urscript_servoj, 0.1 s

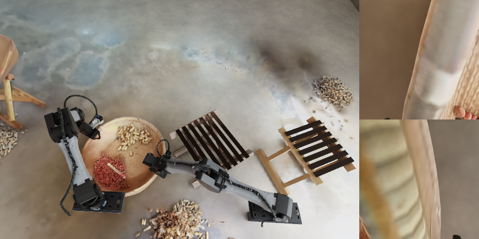R joints 70 181 146 -39 4 92, 207 165 83, 15 23 -96, -37 -89 -27, 52. L joints 30 162 107 -37 9 56, 403 584 89, 5 -16 -99, -43 -89 12, 52. Camera -98 31 1202, 51 2 -86, 5 -100 1
servoj([1.2243, 3.1626, 2.5452, -0.6852, 0.0620, 1.6117]) # right
rq_move(114) # right
servoj([0.5257, 2.8328, 1.8673, -0.6470, 0.1623, 0.9792]) # left
rq_move(114) # left

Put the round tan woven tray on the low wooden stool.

servoj([1.2223, 3.1516, 2.5242, -0.6676, 0.0591, 1.6029]) # right
rq_move(231) # right
servoj([0.5246, 2.8215, 1.8676, -0.6558, 0.1591, 0.9768]) # left
rq_move(230) # left
